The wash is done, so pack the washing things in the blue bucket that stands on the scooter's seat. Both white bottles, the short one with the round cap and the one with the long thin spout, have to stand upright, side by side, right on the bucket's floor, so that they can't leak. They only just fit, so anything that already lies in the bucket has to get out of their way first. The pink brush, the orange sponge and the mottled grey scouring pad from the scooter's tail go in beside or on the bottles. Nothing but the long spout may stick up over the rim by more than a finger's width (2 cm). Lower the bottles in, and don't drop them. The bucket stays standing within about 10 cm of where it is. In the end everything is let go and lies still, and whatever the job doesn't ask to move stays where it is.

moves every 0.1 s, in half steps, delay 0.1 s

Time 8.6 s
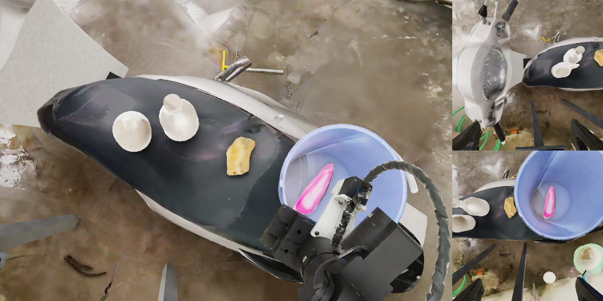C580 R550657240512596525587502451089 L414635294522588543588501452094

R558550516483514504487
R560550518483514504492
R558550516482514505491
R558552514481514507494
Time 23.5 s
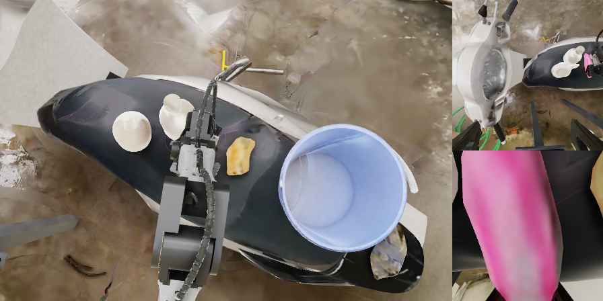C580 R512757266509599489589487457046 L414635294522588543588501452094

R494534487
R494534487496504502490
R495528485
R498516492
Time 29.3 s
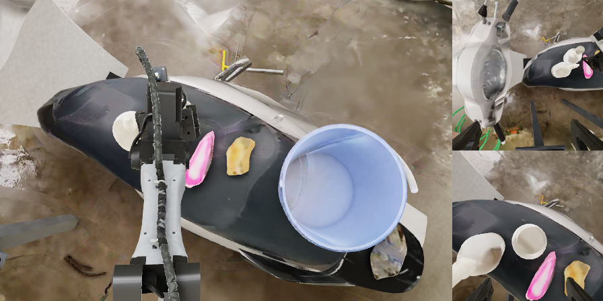C580 R495713295504589545598489514075 L414635294522588543588501452094

R501506496
R501506496
R501504496
R501504496
R501504498
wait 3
R504520517
R504540534
R506558547
R508574550502500501500
R507572538
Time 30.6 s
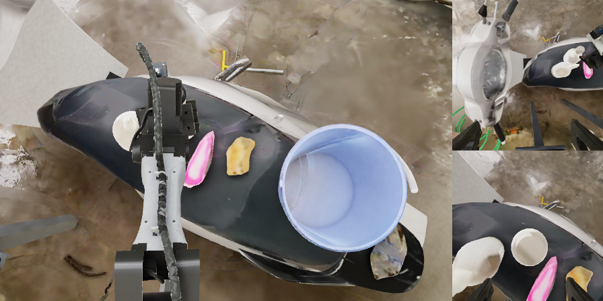C580 R495718300504589545598489514075 L414635294522588543588501452094

R504560534
R505540532
R505528529
R506522520
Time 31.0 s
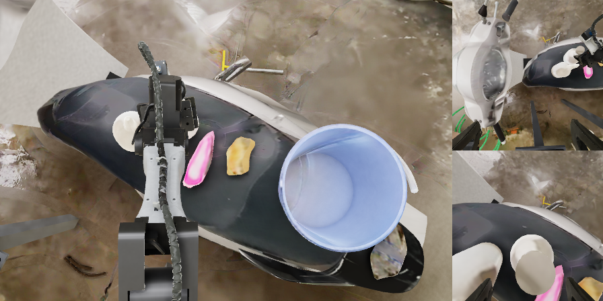C580 R495724303503589546598489514075 L414635294522588543588501452094

R506524513
R505524510498500499460
R506524509498500499460
R506524506498500499460
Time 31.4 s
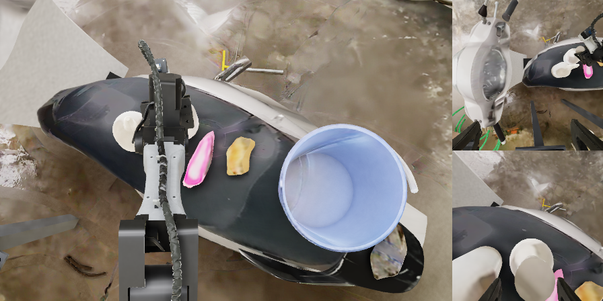C580 R495724304503588547598489514039 L414635294522588543588501452094

R506524506498500499461
R504522505498500499462
R506522502498500499463
R505522496497500498463
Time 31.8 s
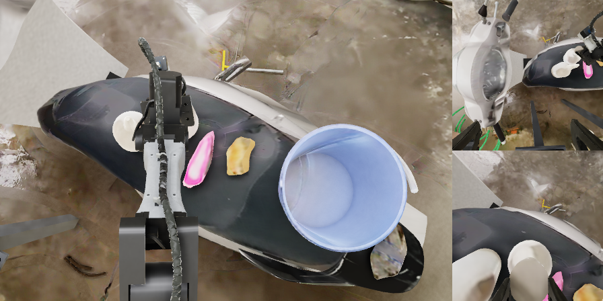C580 R495724306503588548598489514038 L414635294522588543588501452094

R502498494
R502474494
R509430487497508501490
R518388480498516499490
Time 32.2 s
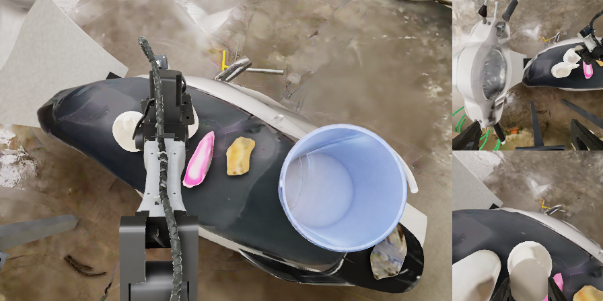C580 R495724306503588547598489515038 L414635294522588543588501452094

R533348471503526499490
R532352480507524500490
R546322492520530499490
R537352505522524495490
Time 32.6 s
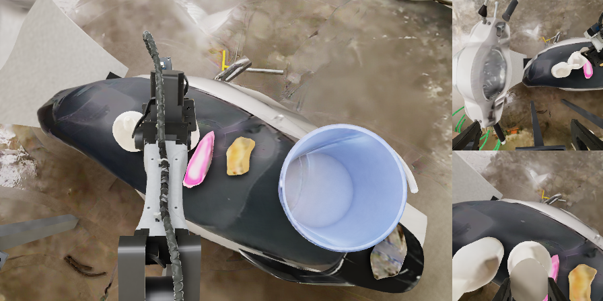C580 R497714300505591542599491508038 L414635294522588543588501452094

R549342491522530495490
R557326482522536495490
R550344485522532495490
R561328480525538495490
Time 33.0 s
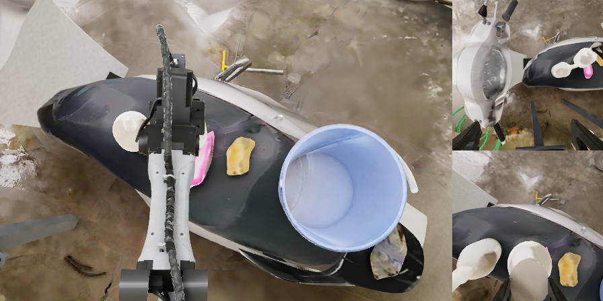C580 R503702297511590543599490496038 L414635294522588543588501452094

R547360490523528494490
R555348478523534494490
R569332466523542494490
R559348472523536494490
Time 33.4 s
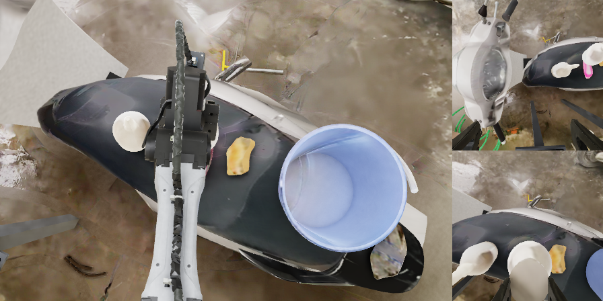C580 R509691295516589543598490483038 L414635294522588543588501452094

R572330466527542491490
R552362474523530491490
R564356460522538493490
R580346447522544493490
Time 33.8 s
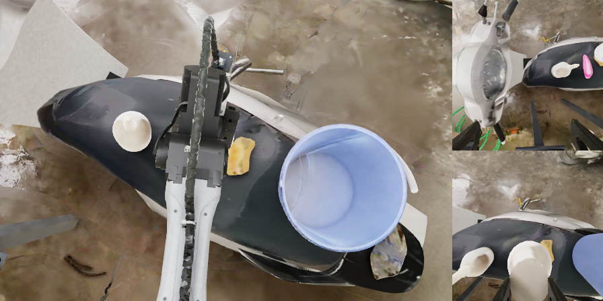C580 R517679292524587544594490469038 L414635294522588543588501452094

R568360454520538491490
R578350446522542488490
R582350439522544488490
R563374448520534491490
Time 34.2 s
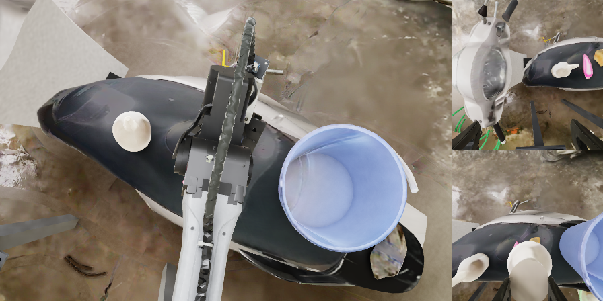C580 R527668287531586541588490453038 L414635294522588543588501452094

R568380444519534489490
R567386441519534489490
R572388437519534489490
R581384434520538487490
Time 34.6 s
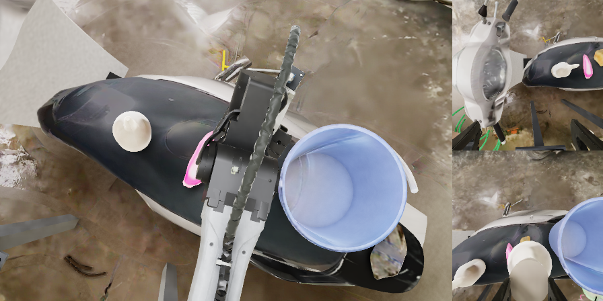C580 R537662282536586537580491441038 L414635294522588543588501452094

R585386431519538486490
R585392431519536486490
R589402429518534483490
R596412426516536482490
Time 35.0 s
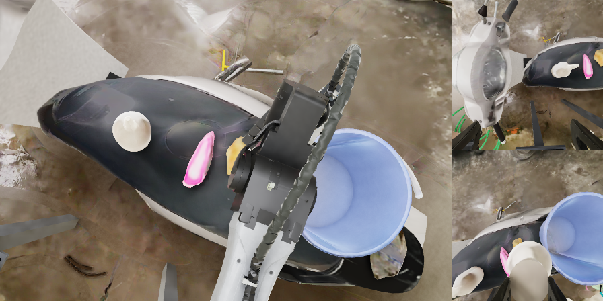C580 R548657276540585533571494430038 L414635294522588543588501452094

R598420423513536480490
R597422424513534480490
R596426426511532479490
R595428428511532479490
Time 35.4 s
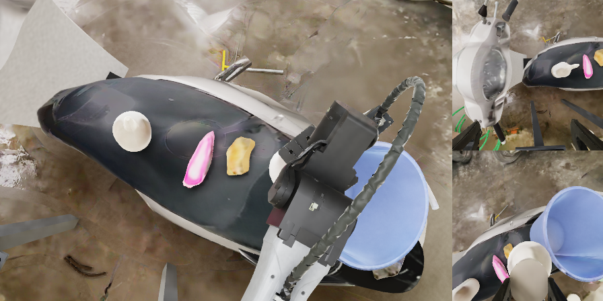C580 R561656268544585528560495420038 L414635294522588543588501452094

R594430432510530478490
R595434435510528478490
R574440448507522478490
R568450454504520479490
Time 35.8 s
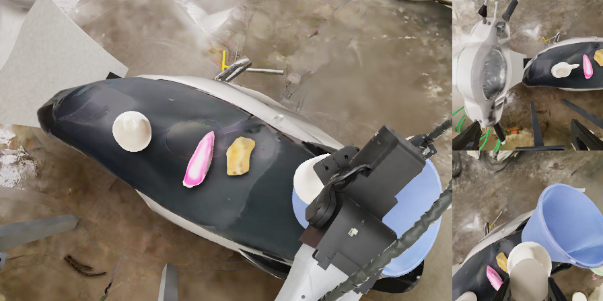C580 R572653261549583527552497414038 L414635294522588543588501452094

R559456460503516481490
R556454465505514482490
R551450469505514482490
R546446473506512480490
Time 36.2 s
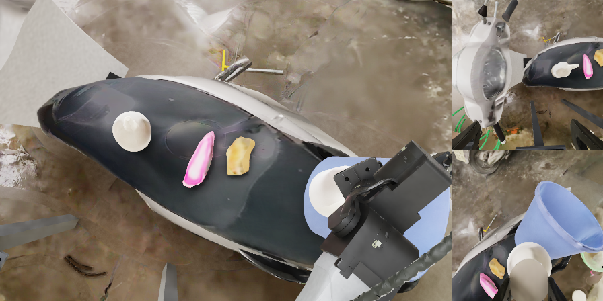C580 R580654256551583522546496411038 L414635294522588543588501452094

R540446478506510480490
R534442481508508481490
R533438483508508481490
R531436485510506480490
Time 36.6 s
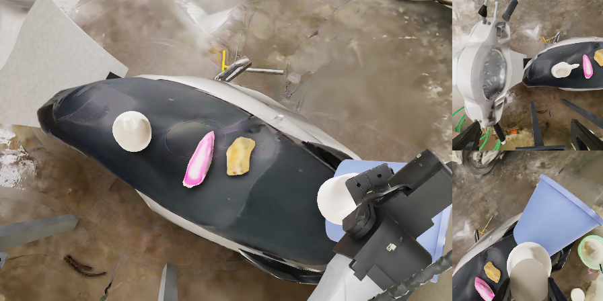C580 R584655254552583520543494410038 L414635294522588543588501452094

R530438484509506482490
R527440484509506482490
R521440490509504482490
R514440493509504482490
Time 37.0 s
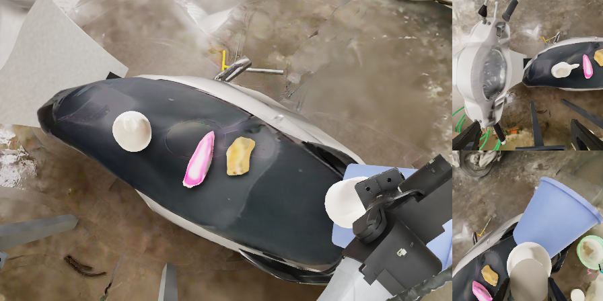C580 R587654252553583519542494409038 L414635294522588543588501452094

R512440496509504482490
R509440497509504482490
R509440497509504482490
R509440497509504482490
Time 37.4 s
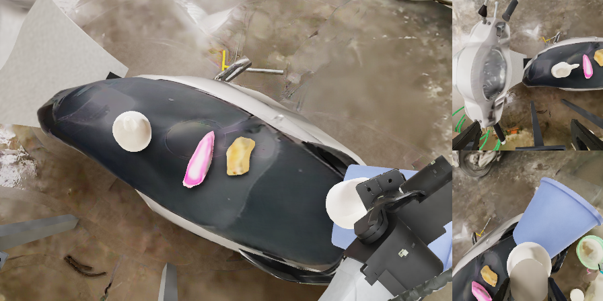C580 R587654252553583519542494409038 L414635294522588543588501452094

R509444497508504484490
R508450495509502487490
R503458495508502488490
R499468494505502492490
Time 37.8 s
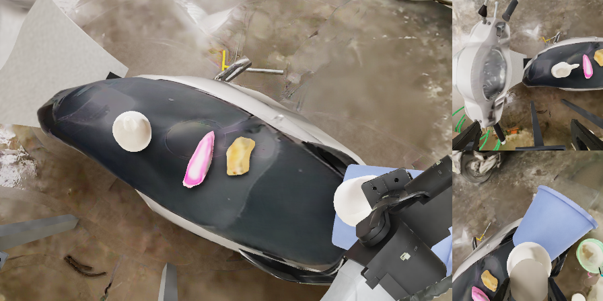C580 R588650252557580520541494409038 L414635294522588543588501452094

R499478494503500495490
R499490497
hold
R500506500
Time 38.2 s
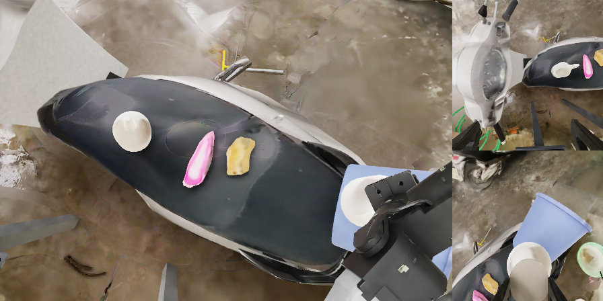C580 R588646252559578521540495409038 L414635294522588543588501452094

R500506500
R499506502
R500506500
R500506500
R500506500
R499506502
R499506502
R499506502
R479506515
R455506528
R434508539499494502490
R416512545498488503490
R413514542498484503490
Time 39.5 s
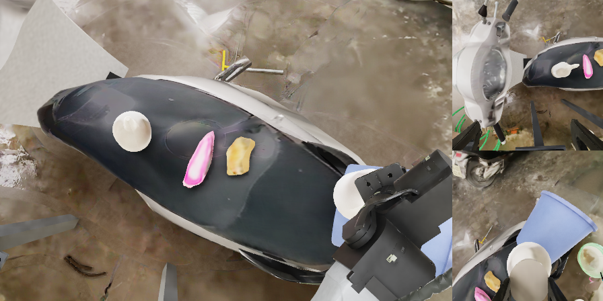C580 R583647256558578523544494410038 L414635294522588543588501452094

R419512533497484501490
R424516532497484501490
R424520536497482501490
R426526540497480501490
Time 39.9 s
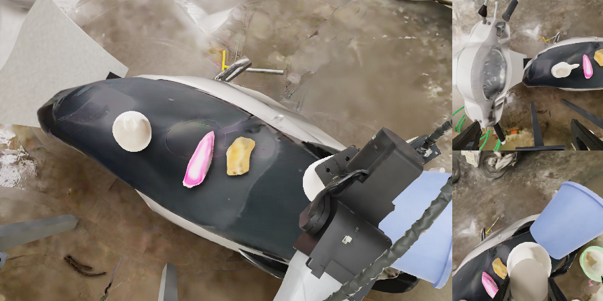C580 R570650262553580528554493416038 L414635294522588543588501452094

R426530540497476501490
R426532540498474499490
R426530540498472499490
R424530544499468497490
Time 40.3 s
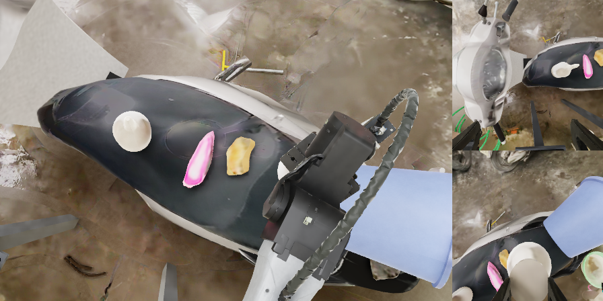C580 R557657269548581533565492425038 L414635294522588543588501452094

R423528548501468498490
R423530548501466498490
R425528549501464498490
R425530549502464497490
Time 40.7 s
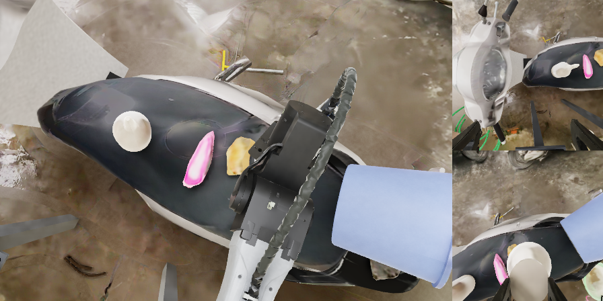C580 R547662275543581539575491435038 L414635294522588543588501452094

R423530548502464497490
R422532550502464497490
R422532550502462497490
R422536550501462498490
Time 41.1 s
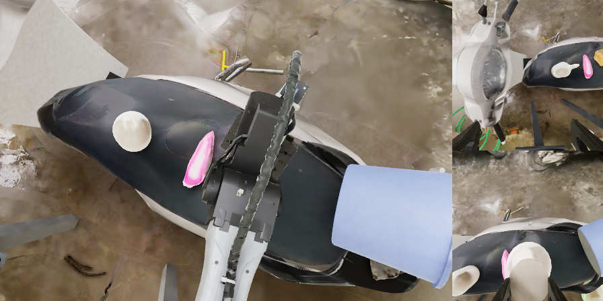C580 R535667283536581547587491451038 L414635294522588543588501452094

R421542551500462500490
R421550551498462499490
R421562551496462499490
R421576551491464499490
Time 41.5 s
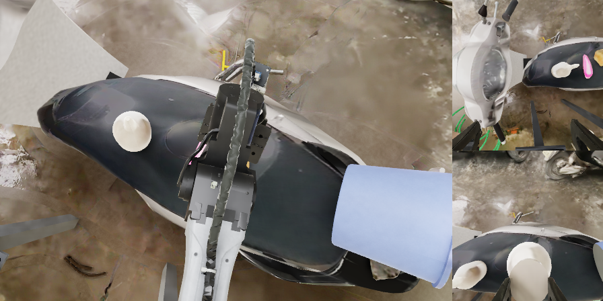C580 R524669290528579555594490467038 L414635294522588543588501452094

R421580549488464500490
R422580547488464500490
R423578545490464501490
R425576542492466502490
